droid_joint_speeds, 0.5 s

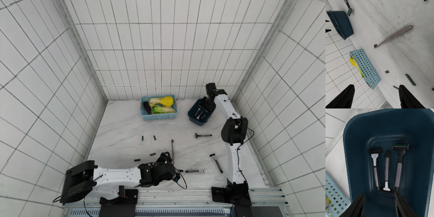R joints 11 140 136 -65 -1 47, 558 -248 111, 37 6 -93, -60 -74 -29, 45. L joints -76 72 32 -12 -42 69, 178 53 110, 76 -29 -59, -40 50 -76, 61. Camera -118 61 892, 65 0 -76, 0 -100 -1

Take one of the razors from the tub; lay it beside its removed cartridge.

[-0.03, 0.26, 0.22, -0.05, -0.04, -0.01, 0.67, 0.00, 0.00, 0.00, 0.00, 0.00, 0.00, 0.33]
